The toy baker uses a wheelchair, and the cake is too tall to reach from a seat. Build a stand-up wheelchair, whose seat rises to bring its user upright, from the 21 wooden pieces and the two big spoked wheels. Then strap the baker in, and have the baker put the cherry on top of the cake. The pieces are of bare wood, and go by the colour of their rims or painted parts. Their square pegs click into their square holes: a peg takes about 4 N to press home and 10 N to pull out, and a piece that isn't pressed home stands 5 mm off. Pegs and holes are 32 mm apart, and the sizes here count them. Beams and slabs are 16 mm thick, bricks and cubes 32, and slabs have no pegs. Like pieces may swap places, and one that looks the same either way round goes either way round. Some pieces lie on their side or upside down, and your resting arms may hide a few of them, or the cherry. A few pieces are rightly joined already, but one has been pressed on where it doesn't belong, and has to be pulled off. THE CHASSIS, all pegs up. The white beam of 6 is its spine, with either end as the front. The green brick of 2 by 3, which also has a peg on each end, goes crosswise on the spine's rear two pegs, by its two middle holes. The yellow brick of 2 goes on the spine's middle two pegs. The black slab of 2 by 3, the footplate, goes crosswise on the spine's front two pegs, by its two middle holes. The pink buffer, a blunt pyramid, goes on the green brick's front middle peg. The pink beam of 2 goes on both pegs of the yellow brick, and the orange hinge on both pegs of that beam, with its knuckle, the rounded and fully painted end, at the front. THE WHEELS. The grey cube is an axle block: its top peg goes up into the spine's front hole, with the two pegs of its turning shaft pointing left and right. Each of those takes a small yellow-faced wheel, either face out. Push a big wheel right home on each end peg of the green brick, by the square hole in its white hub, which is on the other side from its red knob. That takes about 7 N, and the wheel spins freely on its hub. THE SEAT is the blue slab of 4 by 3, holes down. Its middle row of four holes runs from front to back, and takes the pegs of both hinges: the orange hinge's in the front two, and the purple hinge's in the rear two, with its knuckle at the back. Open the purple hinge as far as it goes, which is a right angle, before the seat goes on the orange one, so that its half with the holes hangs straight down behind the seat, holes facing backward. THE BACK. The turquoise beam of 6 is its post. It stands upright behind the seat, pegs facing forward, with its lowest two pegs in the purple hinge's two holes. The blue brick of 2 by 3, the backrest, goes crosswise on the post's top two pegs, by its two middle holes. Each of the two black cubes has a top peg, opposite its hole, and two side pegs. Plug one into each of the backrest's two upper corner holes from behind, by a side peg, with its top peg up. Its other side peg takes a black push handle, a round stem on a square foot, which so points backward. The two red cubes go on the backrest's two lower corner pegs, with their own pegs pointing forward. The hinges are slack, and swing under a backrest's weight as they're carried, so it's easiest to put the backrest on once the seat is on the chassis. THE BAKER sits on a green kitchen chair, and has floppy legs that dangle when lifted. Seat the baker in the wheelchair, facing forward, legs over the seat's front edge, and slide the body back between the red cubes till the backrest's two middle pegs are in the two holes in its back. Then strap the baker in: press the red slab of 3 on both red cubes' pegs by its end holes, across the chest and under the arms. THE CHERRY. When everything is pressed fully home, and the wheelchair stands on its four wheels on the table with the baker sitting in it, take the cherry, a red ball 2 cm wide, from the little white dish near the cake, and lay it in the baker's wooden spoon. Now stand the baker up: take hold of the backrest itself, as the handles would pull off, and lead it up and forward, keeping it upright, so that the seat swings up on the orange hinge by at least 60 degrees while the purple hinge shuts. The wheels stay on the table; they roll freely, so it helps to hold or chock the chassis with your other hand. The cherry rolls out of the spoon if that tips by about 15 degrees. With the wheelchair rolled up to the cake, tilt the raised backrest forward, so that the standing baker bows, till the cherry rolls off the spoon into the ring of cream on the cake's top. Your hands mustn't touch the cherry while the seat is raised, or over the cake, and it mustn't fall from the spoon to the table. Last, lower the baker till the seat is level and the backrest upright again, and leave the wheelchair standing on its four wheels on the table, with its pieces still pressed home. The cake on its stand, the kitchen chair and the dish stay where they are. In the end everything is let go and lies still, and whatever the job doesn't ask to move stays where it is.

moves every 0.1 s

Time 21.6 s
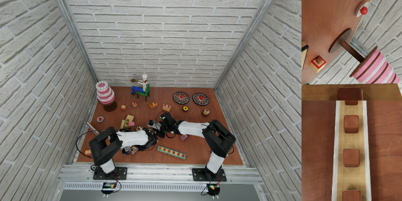C551 R510711346435575513523503597031 L462688339434537565437425479064

R496493501505503505490
R497494503505503505490
R497495502504501504490
R497497503504501504490
R498499502503501503490
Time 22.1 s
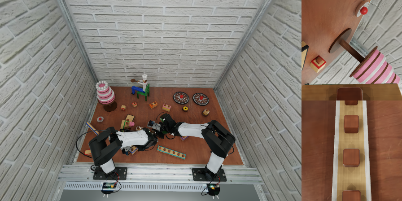C551 R510712346434573516525502597031 L462688339434537565437425479064

R500502501503500503490
R500505501
R500506501
R500507501
R500503501
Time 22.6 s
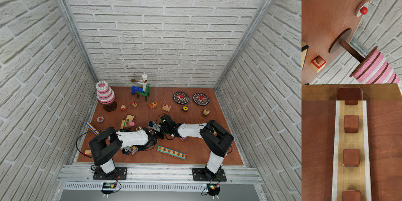C551 R509714346433572517526501597031 L462688339434537565437425479064

hold
hold
hold
hold
hold
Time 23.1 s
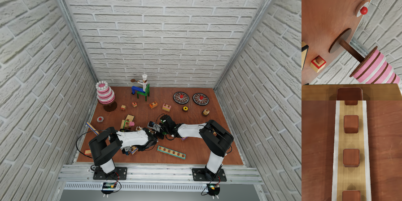C551 R509714346432571518526500597031 L462688339434537565437425479064

hold
hold
hold
R501502500
R501504500
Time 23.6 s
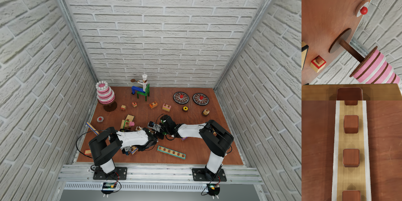C551 R509714347432571518526500597031 L462688339434537565437425479064

R501504499
R501504499
R502504499499500499515
R502504499499500499515
R502504499499500499514
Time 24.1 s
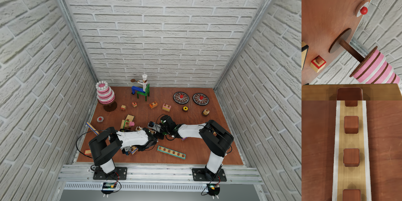C551 R509714346431570519526500597044 L462688339434537565437425479064

R501504500
R501503500
R501503500
R510494498
R519485495
R521468497496503501500
R518451502493507504500
R502446510489511507500
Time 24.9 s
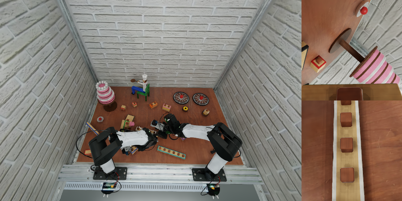C551 R514707347431570520530502595045 L462688339434537565437425479064

R489450513484514509500
R482454515480515510500
R482457514478517510500
R483458513476517510500
R484461512475517510500
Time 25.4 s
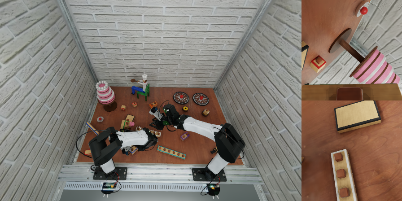C551 R507689354426563522544521588045 L462688339434537565437425479064

R485463510474517510500
R486463509474517509500
R487464506473516509500
R487464504473515508500
R486477494470511505500
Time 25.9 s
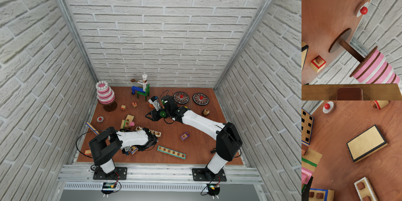C551 R500672360421557522555550566045 L462688339434537565437425479064

R484488485469508502500
R482498475467506499495
R482502470468504497495
R488501475475503497500
R492499479479503497500
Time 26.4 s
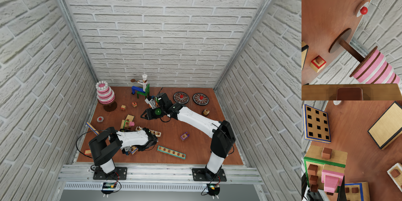C551 R494670354422562508559569543041 L462688339434537565437425479064

R494498482482503497500
R492497483483502497500
R492497484485502498500
R495498487489501498500
R496498488490501498500
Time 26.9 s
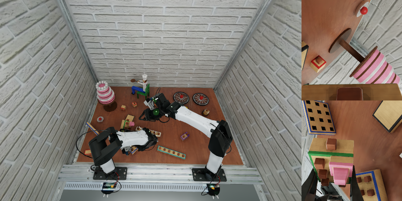C551 R491670350423564501561573530041 L462688339434537565437425479064

R495496489490501498500
R494495488490501498500
R494495488490500498500
R497496490492500498500
R498497492494500498500
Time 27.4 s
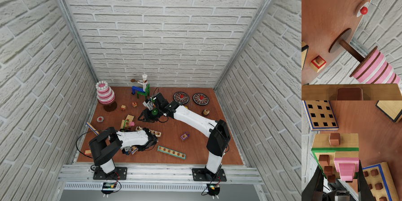C551 R490670347424565497563575522040 L462688339434537565437425479064

R499498494496500499500
R499497495
R498496495
R498496495
R499497495
R498497495
R498497495
R499496495
R499496495
R499496496
R499496495
R498497495
R499497496
R499497496
R499497496
R499497496
R499496496
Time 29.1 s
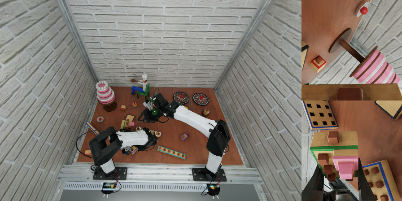C551 R490670347424565496563575520040 L463688339434537565437425479064

R499497496
R499497497
R499497497
R499497498
R499497498
R499497498
R486505498501499500500
R476512498
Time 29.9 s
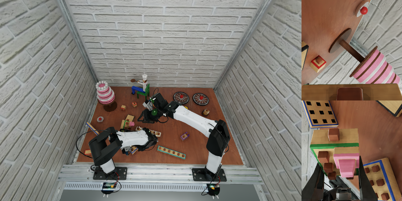C551 R488671346424565494563575520040 L463688339434537565437425479064

R470516499502498500500
R475513503
R480508507504502501500
R483502509504503502500
R484501508504503502500
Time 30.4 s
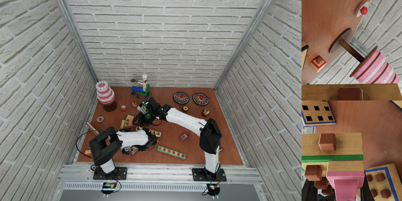C551 R480678344425566492563574521040 L463688339434537565437425479064

R487500507504502501500
R489501506503502501500
R490501507503502501500
R489502506503502501500
R489502506503502501500
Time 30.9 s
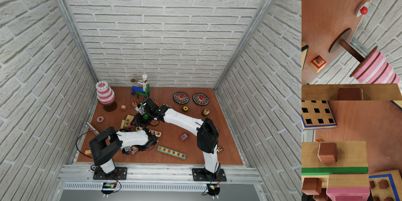C551 R477680344425566492563574521040 L463688339434537565437425479064

R489502505503502501500
R490501506503502501500
R492499506503502501500
R494498507503502501500
R495497506503502501500
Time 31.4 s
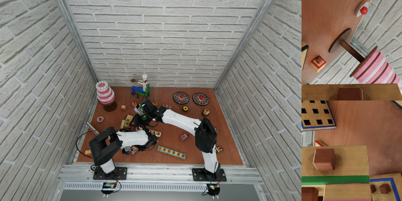C551 R476681344425566492563574521040 L463688339434537565437425479064

R496496506503502501500
R496496506503502501500
R496497506503501501500
R496497505503501501500
R496497505503501500500
R496497505503501500500
R497497505503501500500
R498499504
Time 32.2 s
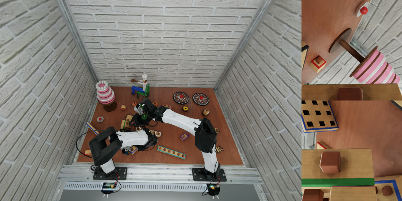C551 R475680345425565493563575522040 L463688339434537565437425479064

R498500504
R498500504
R498500504
R498500504
R498500504
R498500503
R499500502
R499500502
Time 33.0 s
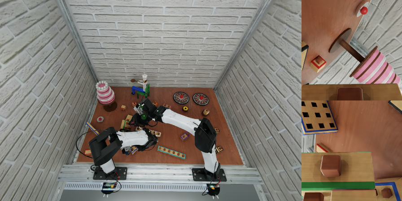C551 R475680345425566494563574522040 L463688339434537565437425479064

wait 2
R500500501501500500460
R500500502501500500460
R499498501501500501470
R499498501501500501470
R499498501501500501470
R499497499 L498502499499500500490
R500496497500499501490 L496503498498499500490
R501494495499498501490 L494505496497497500490
R502492492498497501490 L491507494495496500490
R503490489497497501490 L489508492494495501490
R504488487496496501490 L487510490492494501490
R505486485495496501490 L486511489491494501490
R506485483495495501490 L485513487490493501490
R506484482494495501490 L484513487490493502490
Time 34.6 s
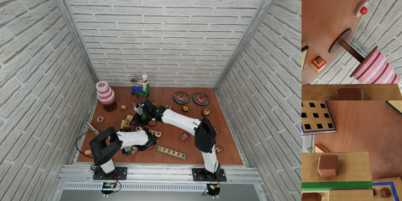C551 R475681345425566494564574522030 L462688339433537565438425479064

R507483480494494501490 L483514486490492502490
R508482479493494502490 L482514485489491502490
R508481478493494502490 L481515484488491502490
R508480477493494502490 L479516483488490502490
R509479475492493502490 L478516482487490502490
R509479476492493502490 L479516482487490502490
R509479476492493502490 L479516482487490502490
R509479476493493502490 L479516482487490502490
R509479476493493502490 L479516482487490502490
R509479476493493502490 L479515482487490503490
R509479476493493502490 L479515482487490503490
R509479476493493502490 L479515482487490503490
R508479476493493502490 L479515482487490503490
R508479476493493502490 L479515482487490502490
R509479476493493502490 L479515482487490503490
R509479476493493502490 L479515482487490503490
R508479476493493502490 L479515482487490503490
R509478475492493502490 L477516481486489503490
R510476473491492502490 L476517480485488503490
R511475471491492502490 L474518478484488503490
R511473470490492503490 L473519477483487503490
R511473470491492503490 L473519477483487503490
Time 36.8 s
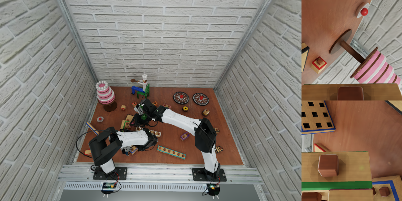C551 R475681345426567494564574521030 L462688339433537565437425479063

R510473471491492503490 L473519477483487503490
R510473471491492503490 L473519477484487503490
R510473471491491503490 L473518477484487503490
R510472471491491503490 L473518477484487503490
R510473471491491503490 L473518477484487504490
R510473471491491503490 L473518477483487504490
R510473471491491503490 L473518477484487504490
R510473471491491503490 L473518477484487504490
R510473471491491503490 L473518477484487504490
R510473471491491503490 L473518477484487504490
R510472471491491503490 L473518477484487504490
R511471470491491503490 L472519476483487504490
R512470469490491503490 L471520475482486504490
R513469467490490503490 L469521474481485504490
R513467465489490503490 L468522472480484504490
R513468465489490503490 L468522472480484504490
R513468465489490503490 L468521472480484504490
R513467465489490503490 L468521472480484504490
R513467465489490503490 L468521472480485504490
R513468465489490503490 L468521472480485504490
R513468465489490503490 L468521472480485504490
R513467465489490503490 L468521472480485504490
R513467465489490503490 L468521472480484504490
R513467465489490503490 L468521472480484504490
R513468465489490503490 L468521472480485504490
R513467465489490503490 L468521472480485504490
R513467465489490503490 L468521472480485504490
R513467465489490503490 L468521472480485504490
R513467465489490503490 L468521472480485504490
R513467465489490503490 L468521472480485504490
R513467465489490503490 L468521472480485504490
R513467465489490503490 L468521472480485504490
R513467465489490503490 L468521472480485504490
R513467465489490503490 L468521472480485504490
R513467465489490503490 L468521472480485504490
R512468468490491504490 L468522472480484504490
R511469471492491504490 L468523471479484504490
R511469473493492504490 L467523470479483504490
R510468476493493504490 L467524469478483503490
R510467478494493504490 L467525468478482502490
R510467479494494504490 L467526467478481502490
R510467479495494504490 L467527467478481501490
R510467480495494504490 L467526467478481501490
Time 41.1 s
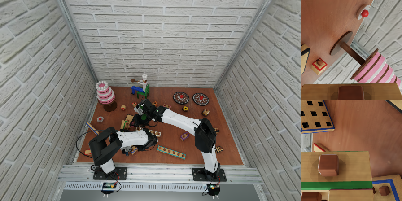C551 R475681344426567494565573521030 L462689338433538564437425479063

R510466480494494505490 L467526467478481502490
R510466480494494505490 L467526467478482502490
R510467480494494505490 L467525467478482502490
R511467479494494504490 L467525467478482502490
R511467479494494504490 L467525468478482502490
R511467479494494504490 L467525468478482502490
R511467479494494504490 L467525468478482502490
R511467479494494504490 L467525467478482502490
R511467479494494504490 L467525467478482502490
R511467479494494504490 L467525467478482502490
R511467480494494505490 L468525468478482502490
R510467481495495505490 L468524468478482502490
R510469482496495505490 L469524469478482502490
R509469482496496505490 L470523469478482502490
R509468483496496505490 L470523469478481502490
R509468483497497505490 L471522469479482502490
R507470491500499505490 L482512477485489503490
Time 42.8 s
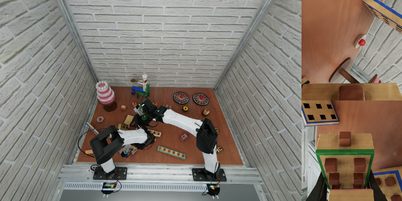C551 R476679342426566491564574521030 L457694334426546549439423480063

R506479493500500504490 L489504485491493502490
R505486494 L490502488493495503490
R505488494 L491500490494496503490
R505487494 L491500491495496503490
R505487494 L491500492495497503490
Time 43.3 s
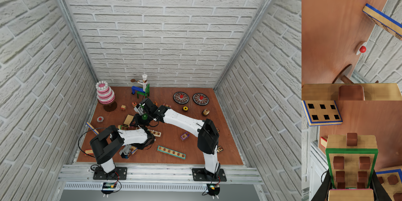C551 R476677342425565491563575521030 L456695332425549545439423481063

R505487494 L491499492495497503490
R505486494 L491499492495497503490
R505486495 L491499492495497503490
R503486496 L492499492495497503490
R502489496 L492499492495497503490
R502490496 L493499493496498503490
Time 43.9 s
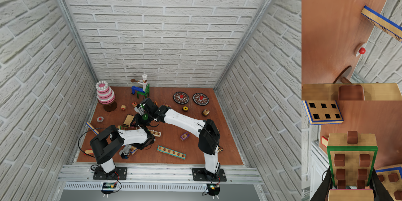C551 R477676341425565491563575521030 L456695331425549544439423482063

R502490497 L494500494497498502490
R502490497 L494500495497498502490
R502490496 L494500495497498502490
R502490496 L494500495497498502490
R502490496 L494500495497498502490
R502490496 L494500495497498502490
R502490497 L494500494497498502490
R502491497 L494500494497498502490
R501493498 L494500495497498502490
R501497499 L494500495497498502490
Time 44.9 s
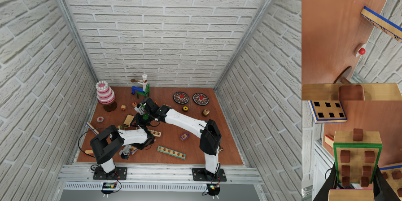C551 R477674340424564491561576521030 L456695331425549544439423482063

R501498499 L494500495497498502490
L494500495497498502490
R501498499 L494500495497498502490
L494500495497498502490
L494499495497498502490
L495499496498499502490
R500498500 L497500497
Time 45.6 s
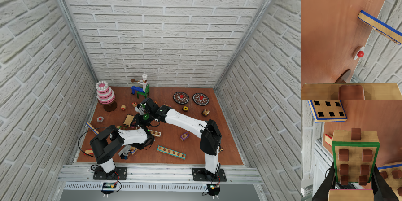C551 R477674340424564491561576521030 L455695330424549542441421483063

L498500498
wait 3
R495505511
R490509521
R489514535501502499490
R490524544502503496490
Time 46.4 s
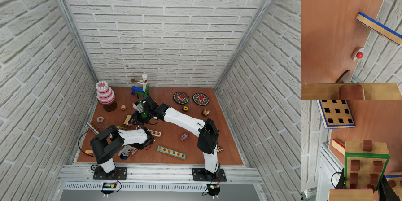C551 R474671345421561492558578522030 L454695330423548542441421483063

R497531542502504493490
R513528537504507489490
R528522532507511486490
R528516526507511487490
R535511526509512486490
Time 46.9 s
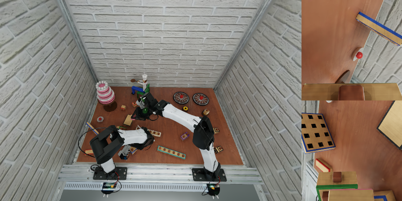C551 R478677356427568502567572520030 L454695330423548542441421483063

R542505527510513485490
R540501524510512487490
R544500524511513486490
R547503523511514484490
R544505521509513485490
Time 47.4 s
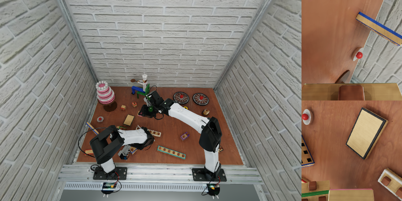C551 R491676363437575519577561517030 L454695330423548542441421483063

R547504522509513484490
R551504522509514483490
R549504519509513483490
R551503517509513483490
R553501516509513482490
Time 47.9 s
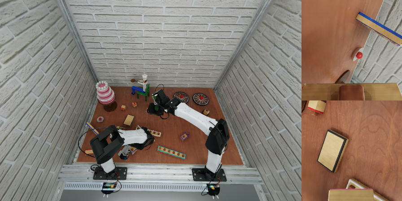C551 R505674368451580535587548511030 L454695330423548542441421483063

R552502515508512483490
R555501514508513482490
R557501513508513481490
R555501511508513481490
R555500502509511480490
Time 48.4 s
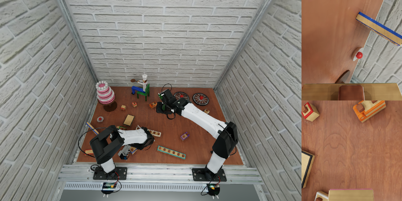C551 R521672371469582548594534503030 L454695330423548542441421483063

R555500493510510478490
R544501493508507481490
R526503485508502485490
R507508475507496488490
R497514464507491488490
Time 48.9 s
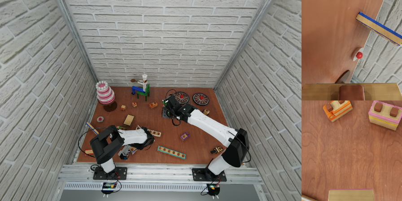C551 R531673362481581555598520505030 L454695330423548542441421483063

R497507477506493491490
R499505480508494493490
R500505479509494494490
R500510469509491492490
R498506478508493494490
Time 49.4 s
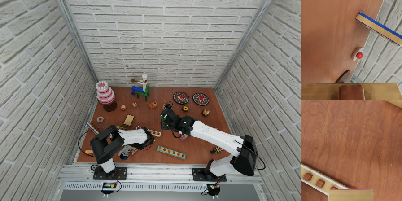C551 R528677348476580556597515520030 L454695330423548542441421483063

R500506481509494494490
R503509479510493494490
R504513469510491493490
R504508479508493494490
R505507482509494495490
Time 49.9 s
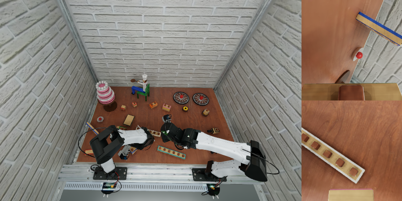C551 R527681335471577557593510534030 L454695330423548542441421483063

R507510481510493496490
R509516472511491495490
R510516472511490495490
R509514476512491496490
R507508489510496496490 L496497497502497497490
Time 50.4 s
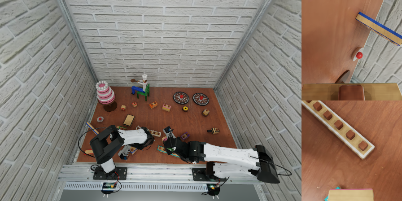C551 R530688320462573557586505550030 L454695330423548542441421483063

R505502500508500497490 L493494493504495494490
R502497509506503497490 L487489486508491490490
R503499509505503497490 L482485482511488486490
R504500508505503496490 L479485478513486484490
R504500508505503496490 L478487476513484484490
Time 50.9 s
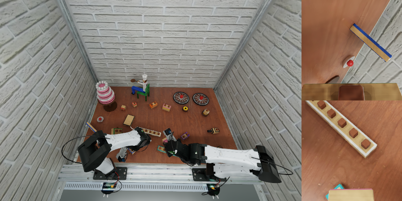C551 R530687320461571558586505552030 L449691324426555539433433468063

R504500508504503496490 L478490475513483484490
R504501507504503496490 L485495482509487489490
R504501507504502496490 L491498490505492493490
R504500507504502496490 L497500496502496497490
R504501507504502496490 L499501499502497498490
